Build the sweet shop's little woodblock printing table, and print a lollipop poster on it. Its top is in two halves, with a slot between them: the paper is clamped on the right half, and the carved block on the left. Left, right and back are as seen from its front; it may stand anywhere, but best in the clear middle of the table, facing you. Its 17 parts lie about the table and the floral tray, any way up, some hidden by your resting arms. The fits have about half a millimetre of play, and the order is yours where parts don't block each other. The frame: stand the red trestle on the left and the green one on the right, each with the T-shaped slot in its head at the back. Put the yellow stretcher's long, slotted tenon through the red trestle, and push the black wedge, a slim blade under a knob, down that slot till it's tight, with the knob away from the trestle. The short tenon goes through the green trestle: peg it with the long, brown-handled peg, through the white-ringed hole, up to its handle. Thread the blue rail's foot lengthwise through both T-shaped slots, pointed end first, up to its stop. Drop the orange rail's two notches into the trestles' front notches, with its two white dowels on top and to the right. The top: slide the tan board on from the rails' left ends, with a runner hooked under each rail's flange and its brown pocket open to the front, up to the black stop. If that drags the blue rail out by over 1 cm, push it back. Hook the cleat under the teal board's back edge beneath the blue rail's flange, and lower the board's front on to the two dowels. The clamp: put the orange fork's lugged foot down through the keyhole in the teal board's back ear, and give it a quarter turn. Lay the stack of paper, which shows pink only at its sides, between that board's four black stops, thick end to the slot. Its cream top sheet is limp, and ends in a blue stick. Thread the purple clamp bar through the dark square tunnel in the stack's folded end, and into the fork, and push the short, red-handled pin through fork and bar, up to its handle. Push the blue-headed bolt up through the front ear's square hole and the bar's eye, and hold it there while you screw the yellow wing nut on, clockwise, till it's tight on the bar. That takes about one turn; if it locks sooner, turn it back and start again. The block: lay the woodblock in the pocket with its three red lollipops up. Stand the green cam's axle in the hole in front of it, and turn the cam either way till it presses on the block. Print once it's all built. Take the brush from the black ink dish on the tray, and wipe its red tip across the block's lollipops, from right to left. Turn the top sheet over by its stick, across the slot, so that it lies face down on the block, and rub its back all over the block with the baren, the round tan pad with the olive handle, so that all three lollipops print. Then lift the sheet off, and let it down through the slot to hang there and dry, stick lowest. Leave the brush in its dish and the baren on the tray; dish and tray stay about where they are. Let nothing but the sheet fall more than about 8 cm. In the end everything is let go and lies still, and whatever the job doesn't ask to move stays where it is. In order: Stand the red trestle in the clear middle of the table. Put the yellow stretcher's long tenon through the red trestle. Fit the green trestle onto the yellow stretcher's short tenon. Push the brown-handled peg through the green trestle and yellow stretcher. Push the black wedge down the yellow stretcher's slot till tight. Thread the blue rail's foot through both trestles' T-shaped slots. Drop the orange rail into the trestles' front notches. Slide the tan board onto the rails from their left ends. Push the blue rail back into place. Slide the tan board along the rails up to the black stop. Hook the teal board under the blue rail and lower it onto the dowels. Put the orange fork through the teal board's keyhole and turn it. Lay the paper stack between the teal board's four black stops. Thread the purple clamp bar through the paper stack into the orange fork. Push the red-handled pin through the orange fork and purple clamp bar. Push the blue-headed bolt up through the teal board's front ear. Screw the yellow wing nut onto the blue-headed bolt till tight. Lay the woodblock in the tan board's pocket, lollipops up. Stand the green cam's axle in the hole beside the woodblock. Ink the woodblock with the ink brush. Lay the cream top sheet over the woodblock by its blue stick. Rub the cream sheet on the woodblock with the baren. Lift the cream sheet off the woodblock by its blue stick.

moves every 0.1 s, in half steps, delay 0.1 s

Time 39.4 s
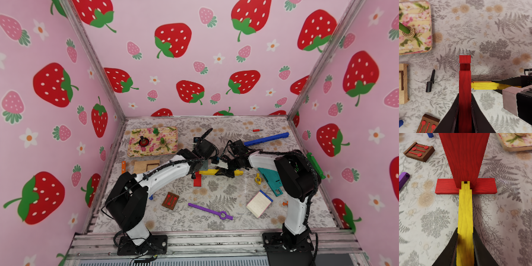C550 R522717360430572501503501600022 L499691361503585552600498497016

R480500502 L495516491495500503490
R480500502 L495516491495500503490
R486500501 L493516489495500503490
R486500501 L495516491493500502490
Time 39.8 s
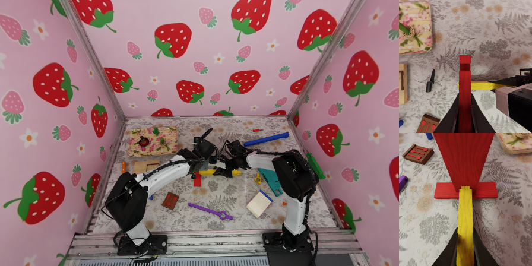C550 R519717360430571501503501600022 L499691361503585552600498497016

R483500501 L495516491493500502490
R483500501 L495516491493500502490
R485500503 L496514489495500503490
R486498501 L496516489495500503490
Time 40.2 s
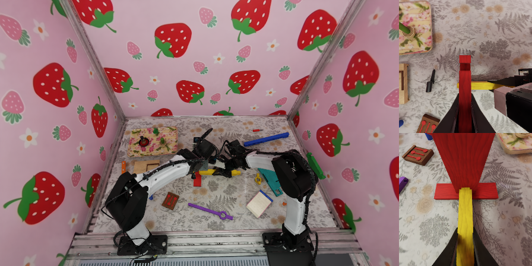C550 R519717360430571501503502600022 L499691361503585552600499497016

R487500502 L496514489495500503490
R487500502 L495516491495500503490
R489500501 L495516491493500502490
R490500502 L495516491493500502490
R493500502 L496514489495500503490
L496514489493502502490
